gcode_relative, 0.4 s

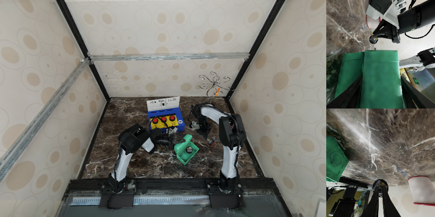R 285 -251 80, -32 -29 -90, 76 -65 -6, 7. L 230 -80 105, -13 -99 -5, -6 -4 100, 76. Camera -135 40 883, 65 1 -76, 0 -100 -1

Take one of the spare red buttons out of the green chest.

T1 G91 G1 X0.9 Y-1.9 Z-18.9 A-1.4 B0.7 C-0.5 S0.0
T2 G91 G1 X0.0 Y0.0 Z0.0 A0.0 B0.0 C0.0 S65.9
